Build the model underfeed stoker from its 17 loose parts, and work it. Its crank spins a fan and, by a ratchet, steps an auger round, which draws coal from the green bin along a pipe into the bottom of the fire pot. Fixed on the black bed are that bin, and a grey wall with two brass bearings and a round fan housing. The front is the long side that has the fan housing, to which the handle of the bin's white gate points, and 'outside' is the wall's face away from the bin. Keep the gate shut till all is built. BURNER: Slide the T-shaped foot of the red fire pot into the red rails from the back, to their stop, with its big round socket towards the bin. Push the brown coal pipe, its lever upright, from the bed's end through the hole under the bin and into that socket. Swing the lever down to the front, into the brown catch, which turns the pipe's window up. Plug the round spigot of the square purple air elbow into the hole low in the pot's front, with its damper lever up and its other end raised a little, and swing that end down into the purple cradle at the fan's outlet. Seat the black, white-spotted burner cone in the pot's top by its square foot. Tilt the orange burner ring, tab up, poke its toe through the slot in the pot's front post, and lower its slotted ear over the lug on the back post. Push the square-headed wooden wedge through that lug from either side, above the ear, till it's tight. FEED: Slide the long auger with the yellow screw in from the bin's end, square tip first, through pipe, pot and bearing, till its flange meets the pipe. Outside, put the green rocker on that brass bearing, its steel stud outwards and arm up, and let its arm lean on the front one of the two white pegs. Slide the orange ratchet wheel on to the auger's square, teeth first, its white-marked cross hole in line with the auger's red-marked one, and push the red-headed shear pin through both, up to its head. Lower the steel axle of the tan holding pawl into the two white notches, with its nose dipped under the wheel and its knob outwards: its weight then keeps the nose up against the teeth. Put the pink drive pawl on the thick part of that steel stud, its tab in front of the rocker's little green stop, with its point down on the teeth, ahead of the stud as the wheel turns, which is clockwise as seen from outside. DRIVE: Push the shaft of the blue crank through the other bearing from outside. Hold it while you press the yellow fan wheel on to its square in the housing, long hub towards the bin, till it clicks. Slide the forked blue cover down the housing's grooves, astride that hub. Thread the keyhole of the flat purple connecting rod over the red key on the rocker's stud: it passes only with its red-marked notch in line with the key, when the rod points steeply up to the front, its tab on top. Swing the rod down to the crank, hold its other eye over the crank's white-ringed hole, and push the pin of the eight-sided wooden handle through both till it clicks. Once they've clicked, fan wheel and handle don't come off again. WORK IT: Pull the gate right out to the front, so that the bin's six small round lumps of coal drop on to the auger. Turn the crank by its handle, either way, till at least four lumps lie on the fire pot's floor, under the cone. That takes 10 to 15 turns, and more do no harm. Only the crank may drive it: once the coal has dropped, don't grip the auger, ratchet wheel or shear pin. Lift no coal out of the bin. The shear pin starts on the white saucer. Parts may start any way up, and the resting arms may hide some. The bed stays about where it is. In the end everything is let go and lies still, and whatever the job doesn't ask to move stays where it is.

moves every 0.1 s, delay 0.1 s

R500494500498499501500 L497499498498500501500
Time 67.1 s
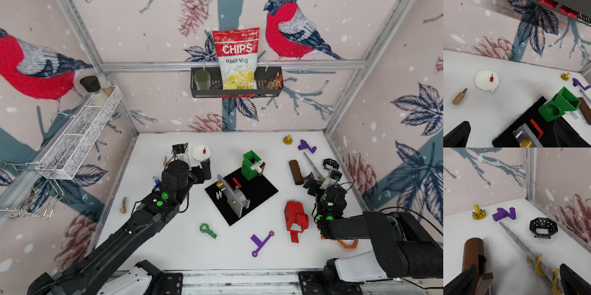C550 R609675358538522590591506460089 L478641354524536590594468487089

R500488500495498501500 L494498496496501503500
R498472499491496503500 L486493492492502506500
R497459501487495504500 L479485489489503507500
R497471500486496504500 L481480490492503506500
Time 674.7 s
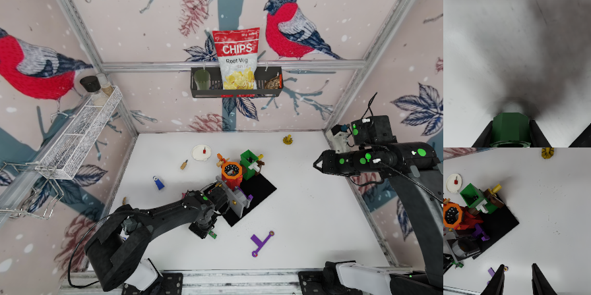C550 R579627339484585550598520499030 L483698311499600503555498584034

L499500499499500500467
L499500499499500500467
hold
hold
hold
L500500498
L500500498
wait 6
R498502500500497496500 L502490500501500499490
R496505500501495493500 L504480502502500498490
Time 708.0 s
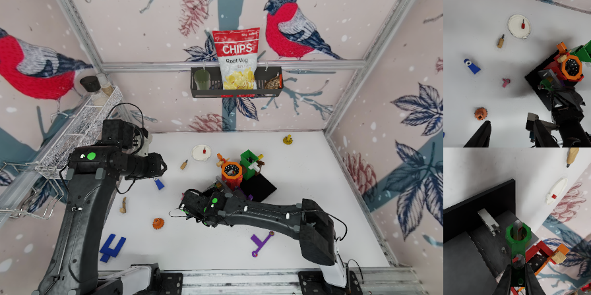C550 R492670340504563578452433557015 L449627336522585548597474500045

R497502500
R497501500
R497501501
R498500501
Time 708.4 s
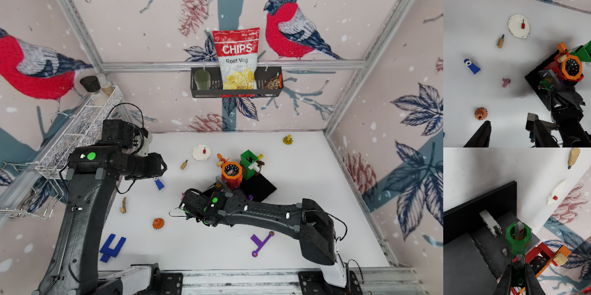C550 R492671339504564577452434557015 L449627336522585548597474500045

R498500501
R497500501
R497500501
R497500501
R497500501
R497500501
R498500501
hold
R499502500
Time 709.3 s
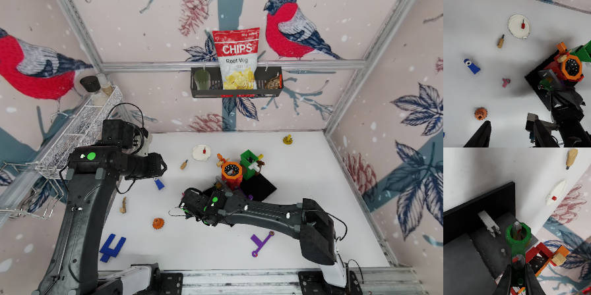C550 R491670340503564577452433557015 L449627336522585548597474500045

R499502500
R499502500
R500503500
R500503500
R500503500
R500505500
R500507500
R500507500
R501507499
R501506499
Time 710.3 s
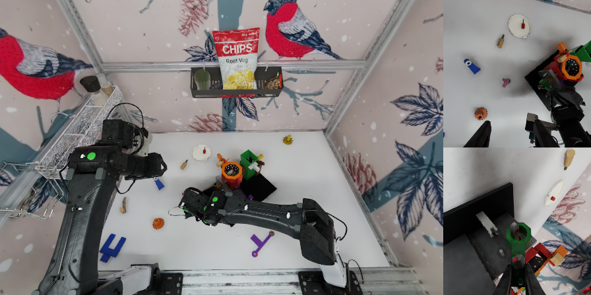C550 R491670340502564577453433557015 L449627336522585548597474500045

R502504499
R502504499
R502504499
R502504499
R502504499
R502504499
R502504499
R502504499
R502504499
R501504499
R501503499
R501503499
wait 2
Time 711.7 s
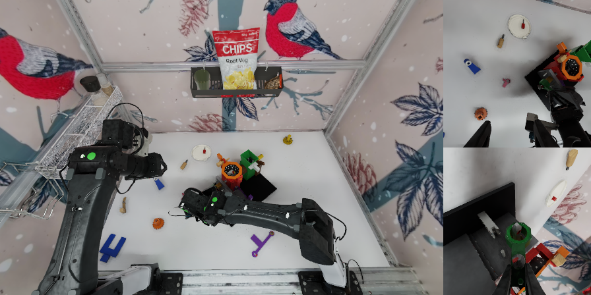C550 R491671340503564577452433557015 L449627336522585548597474500045

hold
R501502500
R502502500
R502502500
R503503500
R503503501
R502502501
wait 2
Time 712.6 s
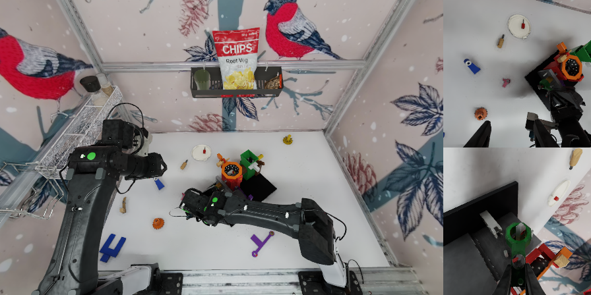C550 R492672340504564577451434558015 L449627336522585548597474500045

hold
hold
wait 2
R500498500
R500497500
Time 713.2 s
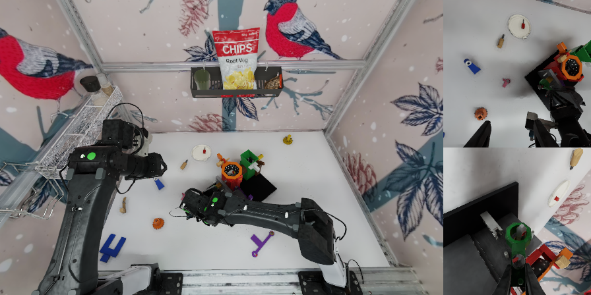C550 R492672340504564577452434558015 L449627336522585548597474500045

R500497500
R500497500
R500497500
R500497500
R500496499
R501495499
R501495500
R501495500
R501496500
R500497500
R500497499
R500497499
R500497499
R500497499
R500497499
R500497499
R500497500
R500497500
R500497499
R500497500
R500497500
R500497500
R500497500
R500497500
R500497500
R500497499
R500497500
R500497500
R500497500
R500497499
R500497500
R500498500
R500497500
R500497500
R500497500
R500498500
R500497500
R500497500
R500497500
R501497500
R501496500
R501496500
R501496500
R501496500
R501496500
R501497501
R500498501
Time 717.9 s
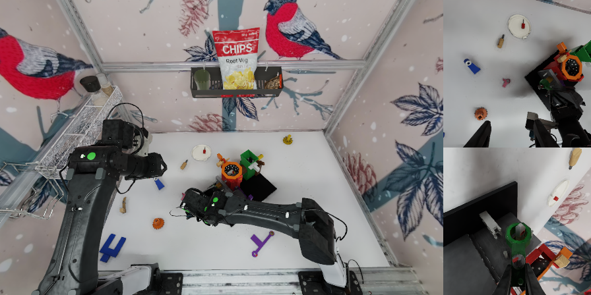C550 R492671340503564577452434557015 L449627336522585548597474500045

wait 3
R501500501
hold
R502500502
R503500503
R504500504
R505500504
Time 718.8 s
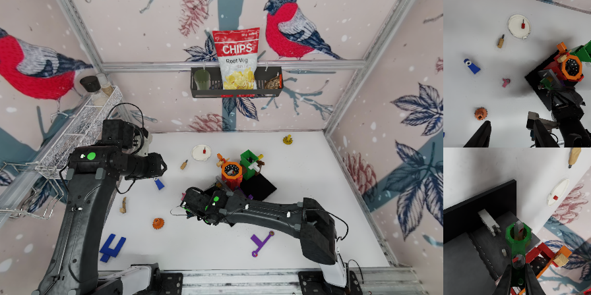C550 R492671341503564577452434558015 L449627336522585548597474500045

R505501503
R505501504
R504501504
R504501503
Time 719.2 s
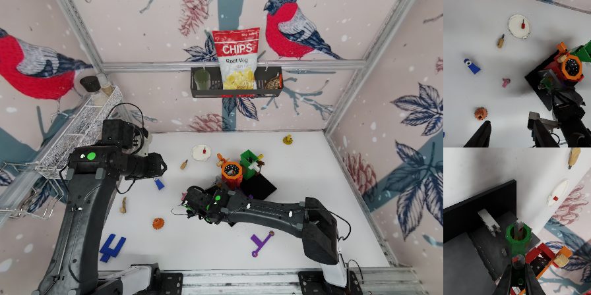C550 R493671341502565576452434558015 L449627336522585548597474500045

R504501503
R503501502
R503501502
R503501502
R502501502
